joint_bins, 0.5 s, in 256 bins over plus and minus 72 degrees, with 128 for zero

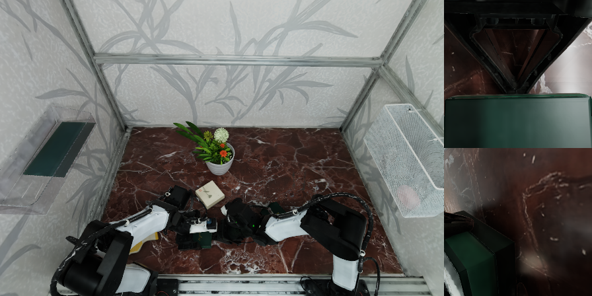R joints 58 112 45 22 -22 70, 176 96 11, 3 76 -65, -5 -65 -76, 0. L joints -21 79 31 -31 28 66, 175 148 27, -2 -50 -86, -100 2 1, 84. Camera -114 75 885, 63 -1 -77, 0 -100 1

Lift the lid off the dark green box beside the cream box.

128 128 128 128 128 128 0 128 127 127 128 127 128 221
